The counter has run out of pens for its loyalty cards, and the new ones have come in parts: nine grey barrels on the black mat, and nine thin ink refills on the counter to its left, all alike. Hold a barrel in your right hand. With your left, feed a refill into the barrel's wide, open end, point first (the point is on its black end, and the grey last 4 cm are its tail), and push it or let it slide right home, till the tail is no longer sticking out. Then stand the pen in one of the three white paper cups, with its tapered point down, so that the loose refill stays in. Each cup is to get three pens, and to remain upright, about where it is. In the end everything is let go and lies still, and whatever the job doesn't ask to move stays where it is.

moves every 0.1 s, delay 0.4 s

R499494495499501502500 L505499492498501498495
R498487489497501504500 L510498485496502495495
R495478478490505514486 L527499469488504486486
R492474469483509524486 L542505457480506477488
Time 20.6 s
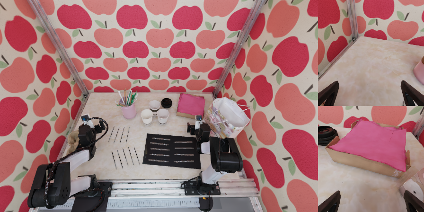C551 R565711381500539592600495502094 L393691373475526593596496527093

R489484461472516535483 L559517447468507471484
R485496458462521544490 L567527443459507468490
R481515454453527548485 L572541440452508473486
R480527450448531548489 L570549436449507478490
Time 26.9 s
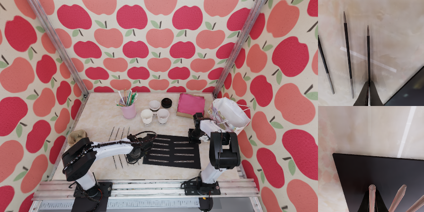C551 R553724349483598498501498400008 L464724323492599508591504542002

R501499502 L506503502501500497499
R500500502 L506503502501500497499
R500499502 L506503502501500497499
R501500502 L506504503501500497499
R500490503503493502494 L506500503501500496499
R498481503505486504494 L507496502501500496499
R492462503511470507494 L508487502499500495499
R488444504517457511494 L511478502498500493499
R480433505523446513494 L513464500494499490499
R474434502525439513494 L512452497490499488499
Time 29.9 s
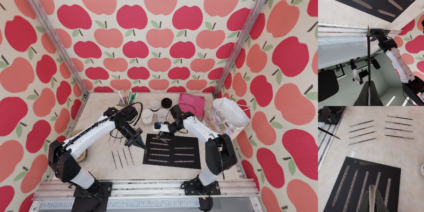C551 R497695344428567484478499598008 L483670318569557455571457555002

R490485493510489512494 L502493502500501492499
R494487495505493509494 L502492501500501493499
R495488496501496507494 L502492500499501493499
R496488496499497506494 L502491500499501493499
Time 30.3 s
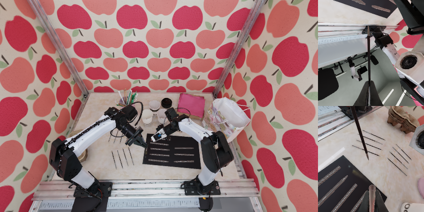C551 R489695341422558478448459575008 L484670320572552454569453555002

R496489496498498505494 L502491500499501493499
R496489496498498505494 L501491500499501494499
R497490497498499504494 L501493500499501495499
R497492498499499503494 L501495499499500496499
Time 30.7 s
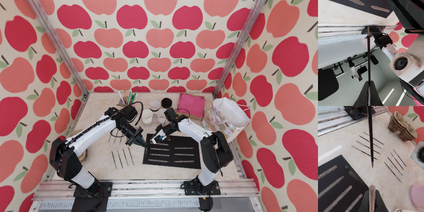C551 R488694340421556477446451568008 L484671320573551454568452555002

R498494499 L501496499
R499495500 L500498499
R499496501
R500497501
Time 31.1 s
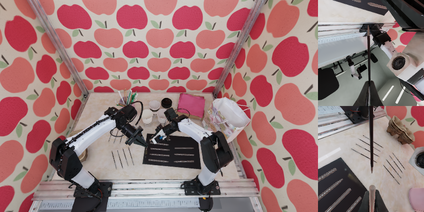C551 R487693339419553475446450568008 L485669320575548453567449555002

R500497501
R500498501
hold
L499498500
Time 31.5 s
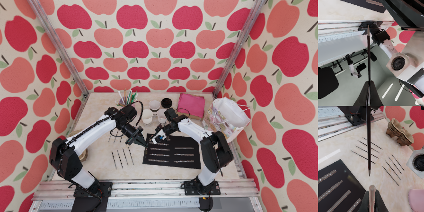C551 R487692339418552474447449568008 L485669320575546453566449555002

L499498500
L499498500
L499498499
hold
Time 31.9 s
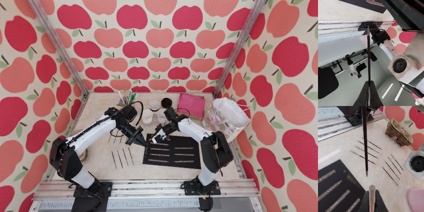C551 R487692339418552475447449568008 L485669320575546453566448555002

hold
hold
hold
hold
R501497497
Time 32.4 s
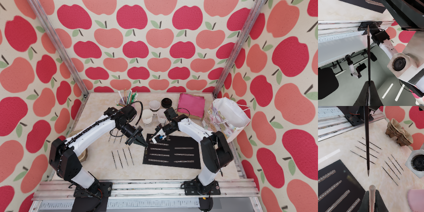C551 R487692339418552474447449568008 L485668320576546453565448555002

R502495493
R503494491
R503496490
R503502492
R503508494497501498494
R504510496497501498494
R504511496497501498494
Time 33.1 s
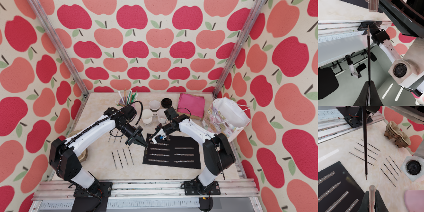C551 R486688338418551476447447566008 L485668320576546453565448555002

R503510497
R503509497
R502507498
R502504500
